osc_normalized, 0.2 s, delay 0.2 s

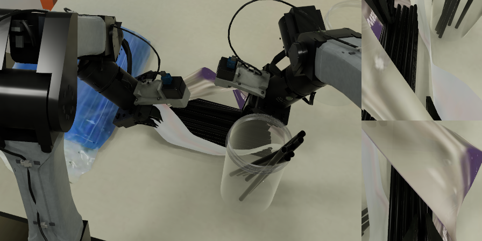R 381 48 67, 2 50 -87, 100 4 4, 10. L 314 184 63, 7 -70 -71, -100 -4 -6, 14. Camera -122 10 752, 54 18 -82, 31 -95 0

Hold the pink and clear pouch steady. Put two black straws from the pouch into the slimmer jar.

[0.034, -0.065, 0.070, -0.019, 0.081, 0.002, 1.00, 0.002, -0.002, 0.003, 0.000, 0.000, 0.000, 0.74]
